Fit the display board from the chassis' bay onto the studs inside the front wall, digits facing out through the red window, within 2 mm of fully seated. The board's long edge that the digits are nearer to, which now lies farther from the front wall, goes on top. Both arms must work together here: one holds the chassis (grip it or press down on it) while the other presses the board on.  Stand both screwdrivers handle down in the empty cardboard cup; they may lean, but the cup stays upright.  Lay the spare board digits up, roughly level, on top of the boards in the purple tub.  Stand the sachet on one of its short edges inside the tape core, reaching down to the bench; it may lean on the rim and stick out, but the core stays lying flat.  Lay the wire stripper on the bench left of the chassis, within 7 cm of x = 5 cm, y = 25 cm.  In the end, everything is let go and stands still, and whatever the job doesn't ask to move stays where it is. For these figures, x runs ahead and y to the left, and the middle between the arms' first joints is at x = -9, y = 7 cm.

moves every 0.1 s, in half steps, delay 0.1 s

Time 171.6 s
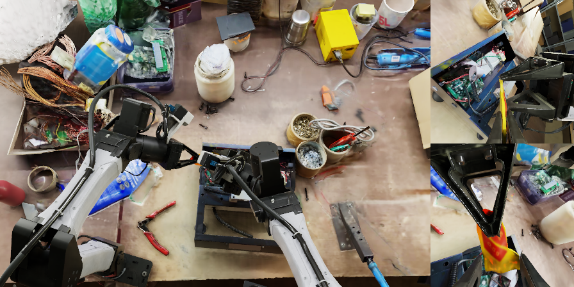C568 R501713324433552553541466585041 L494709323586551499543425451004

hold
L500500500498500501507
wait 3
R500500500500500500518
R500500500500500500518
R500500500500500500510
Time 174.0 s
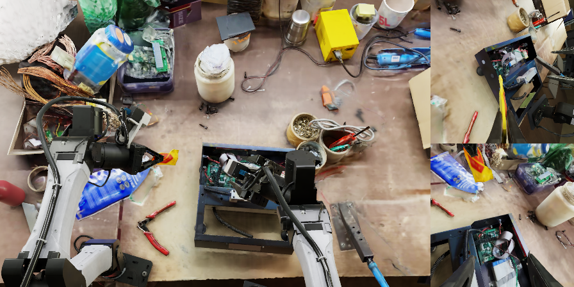C568 R519709314435555552544471585058 L465708323573565522568438460004

R556474485510492499500 L407536494509482535500
R558466485513492501500 L407536494507484535500
R558458491516492500500 L407536492505484536500
R538456502520492499500 L405534492503484536500
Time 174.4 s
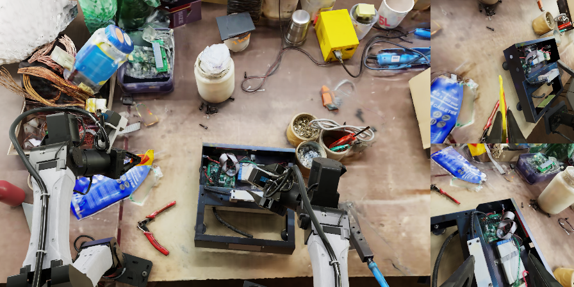C568 R528709310434555551545475586058 L452711323561573531579448467004

R517462508520492497500 L404534490501484535500
R505470509514492498500 L402532489499484535500
R506474509510496499500 L431526489501492527500
R507474511510498499500 L431524489499492527500
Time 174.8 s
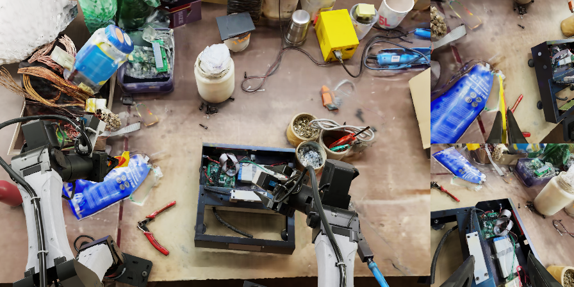C568 R529707309433553551542470586058 L439714323547580537588460476004

R507476512508500500500 L423524490495490528500
R507478512508500500500 L408528489492486533500
R507478512508500500500 L430522492493492527500
R507478511508500500500 L426518495493492529500
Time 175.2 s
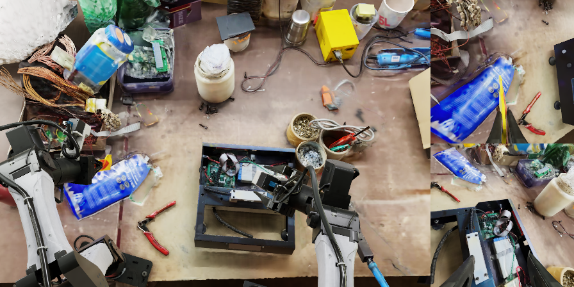C568 R529707309432553551542470586058 L428718321535586537593468484004

R509478512508500500500 L415514498493488529500
R509478512508500500500 L399514500492484533500
R509478512508500500500 L419508501495490528500
R507478511506500498500 L418508497493490529500
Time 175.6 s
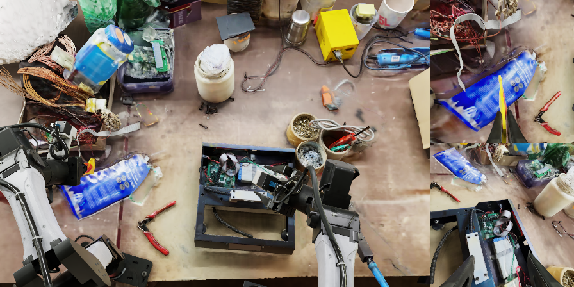C568 R529707310432553552542469586058 L416721321523591535597478493004

R507478512506500498500 L408510498489490530500
R506482509 L394512497488486532500
R506488507 L417508497489490528500
R506490507 L417506493486490526500
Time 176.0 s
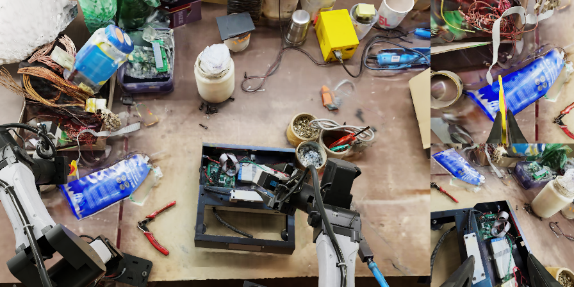C568 R530706310433552552541468585058 L405724321511595530599488500004

R506488507 L414506494486488526500
R506490507 L408508496486488526500
R506488507 L417508493486490524500
R506488507 L438500494489494522500
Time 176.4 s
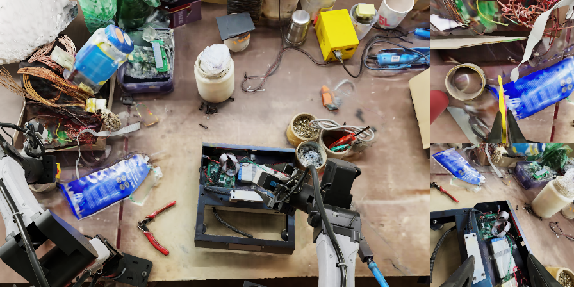C568 R530706310433552552541468585058 L395726321503597525600495506004

R506488507 L449504495491494519500
R504488507 L453506496492496517500
R505488509 L453510496493494514500
R504492507 L457508495493494512500
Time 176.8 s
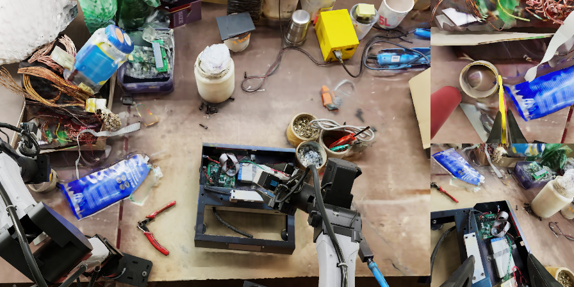C568 R530705310433552552541468585058 L390728320498598521600500508004

R503494505 L462506496495496512500
R503494505 L462506498495496512500
R503494505 L462504498495496514500
R503494505 L464504497495496512500
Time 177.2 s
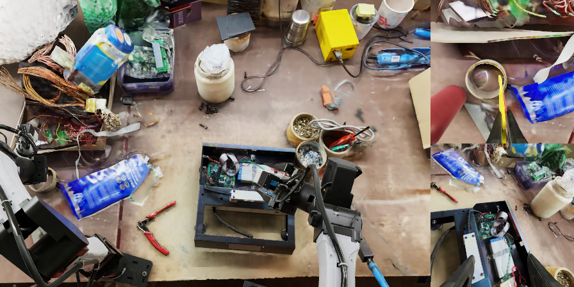C568 R530705310433552552541468585058 L388730320496598519599502510004

R503494505 L468502496495498512500
R503496503 L472500497497498511500
L475494498499498511500
L479494497498498509500
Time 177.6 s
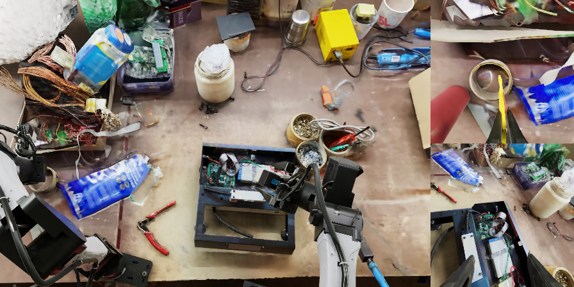C568 R530704311433552553541467585058 L386731320495598518599503511004

L481494497498498509500
L481494497498498509500
L481494497498498509500
L481494497498498509500
L481494497498498509500
L483494498500500506500
L487494499
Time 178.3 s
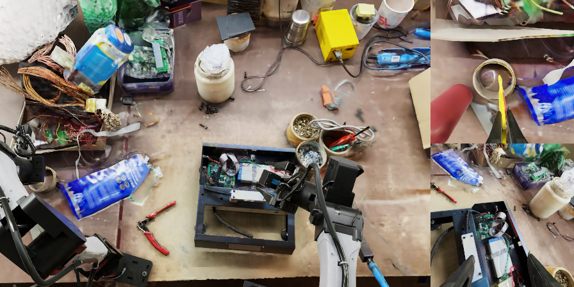C568 R530704311433552553541467585058 L384731320492598517599506511004

L492496500
L496498501
hold
hold
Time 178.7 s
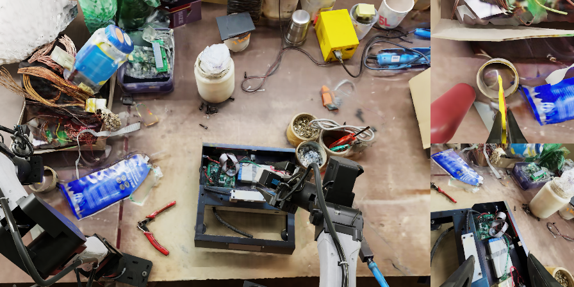C568 R530704311433552553541467585058 L384731319492598517599506511004

hold
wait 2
L499506504
L502514508
L510528508
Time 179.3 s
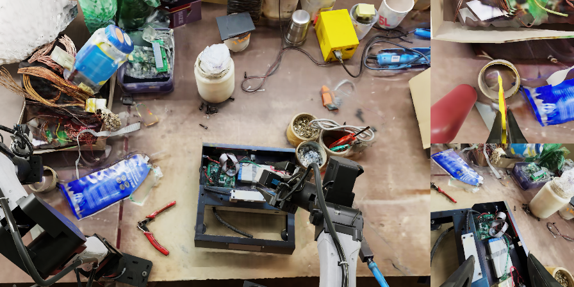C568 R530704311433552553541467585058 L383730321490598519599508511004

L519540503
L529548494495498495500
L536552486492498492500
L534548487492498492500
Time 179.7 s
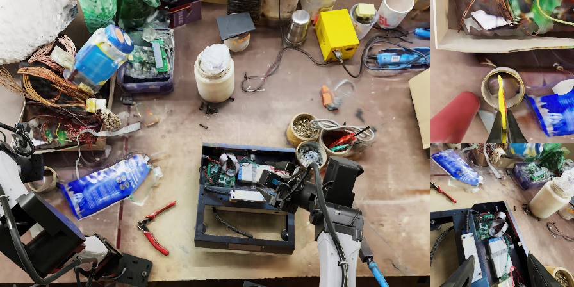C568 R530704311433552553541467585058 L383734322488597520599510510004

L532542487494498491500
L530540488494498491500
L529540486494498491500
L530540488494498491500
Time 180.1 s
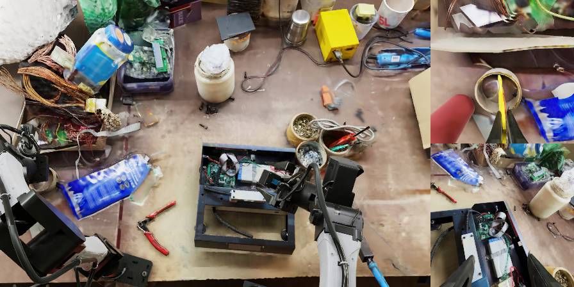C568 R530704311433552553541467585058 L384737323488597520599510511004

L531540485492498492500
L529534486492498492500
L527528485494498493500
L523524486494498493500
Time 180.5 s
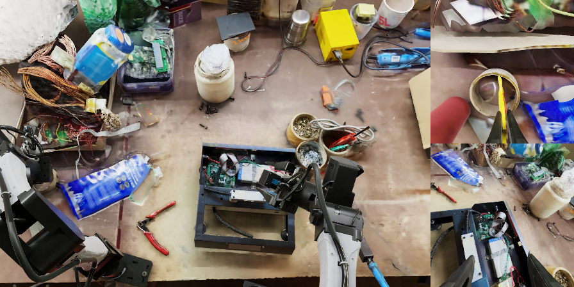C568 R530704311433552553541467585058 L385738323488597520599510511004

L523524486494498493500
L524520487494498493500
L524520487494498493500
L523522486494498493500
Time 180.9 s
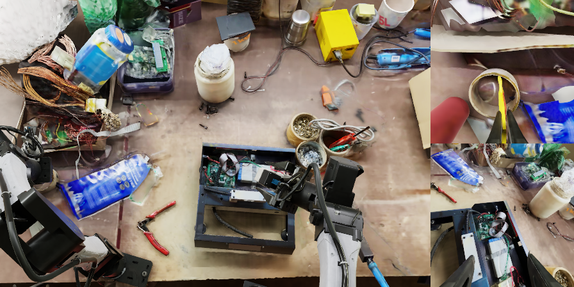C568 R530704311433552553541467585058 L385739323488597520599510511004

L521520486494498493500
L521520486494498493500
L521520486494498493500
L521522486494498493500
L521520486494498493500
L520518489495498495500
L518516489497500495500
